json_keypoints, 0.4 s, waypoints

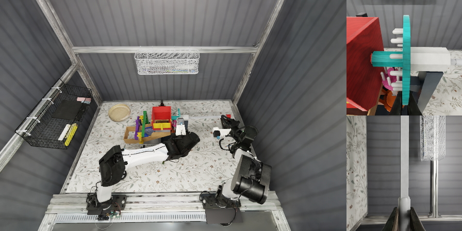R 387 -346 236, 91 42 2, -1 -1 100, 16. L 342 -91 211, 96 3 -29, 3 -100 0, 5. Camera -119 -55 894, 63 0 -78, -1 -100 -1
{"right": {"points": [278.7, -396.8, 233.9, 387.8, -346.0, 218.1, 387.2, -346.3, 253.6]}, "left": {"points": [227.4, -95.2, 245.7, 342.4, -104.0, 210.5, 341.6, -78.8, 210.6]}}

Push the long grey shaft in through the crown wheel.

{"right": {"points": [278.5, -390.3, 234.9, 388.2, -341.1, 227.7, 387.7, -341.2, 247.7]}, "left": {"points": [226.7, -93.6, 246.6, 341.3, -101.5, 210.5, 341.0, -81.5, 210.6]}}
